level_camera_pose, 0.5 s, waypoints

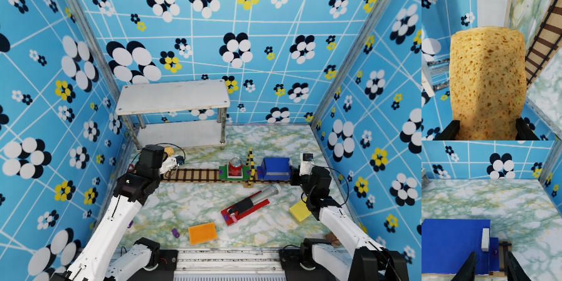R 377 750 454, 0 43 90, 100 1 -1, 38. L -236 620 412, -27 58 76, 14 81 -57, 55. Camera 894, -1 77 64, 100 1 0
R594687363500543590600501499038 L441655353473558576514581443055

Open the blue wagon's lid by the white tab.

R592691371500543590600501499036 L441655353472558576514581443048
